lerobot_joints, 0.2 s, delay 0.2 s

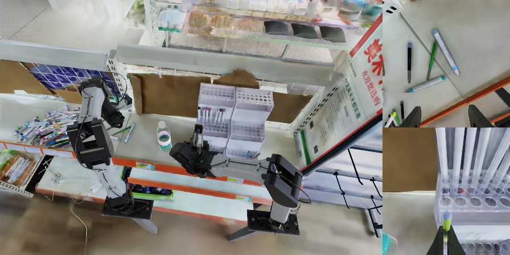R joints 70 106 72 -17 62 48, 287 38 163, 93 -3 -37, -3 -100 -1, 6. L joints 20 106 94 -76 4 57, 339 421 135, 7 -5 -100, -60 -80 0, 58. Camera -157 44 926, 54 3 -84, 9 -100 2
{"right_j1.pos": 69.8, "right_j2.pos": 106.2, "right_j3.pos": 72.4, "right_j4.pos": -17.5, "right_j5.pos": 61.8, "right_j6.pos": 48.2, "right_grip.pos": 7, "left_j1.pos": 20.3, "left_j2.pos": 106.0, "left_j3.pos": 94.3, "left_j4.pos": -75.5, "left_j5.pos": 4.2, "left_j6.pos": 57.1, "left_grip.pos": 63}

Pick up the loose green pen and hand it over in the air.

{"right_j1.pos": 69.5, "right_j2.pos": 99.5, "right_j3.pos": 69.3, "right_j4.pos": -30.9, "right_j5.pos": 66.4, "right_j6.pos": 59.8, "right_grip.pos": 0, "left_j1.pos": 21.2, "left_j2.pos": 118.3, "left_j3.pos": 95.2, "left_j4.pos": -67.8, "left_j5.pos": -0.5, "left_j6.pos": 73.5, "left_grip.pos": 43}
